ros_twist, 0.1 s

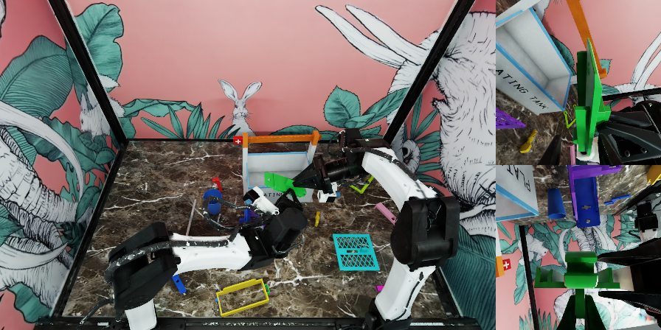R 345 -103 244, -5 92 -39, -99 0 14, 7. L 307 -74 224, 94 -25 -24, 12 -38 91, 33. Camera -136 48 887, 64 -1 -76, 0 -100 1

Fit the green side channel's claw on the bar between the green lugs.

right_twist: {linear: {x: 0.000, y: 0.000, z: 0.000}, angular: {x: 0.00, y: 0.00, z: 0.00}}
right_gripper: {position: 0.000}
left_twist: {linear: {x: 0.000, y: 0.000, z: 0.000}, angular: {x: 0.03, y: 0.01, z: -0.02}}
left_gripper: {position: 0.033}
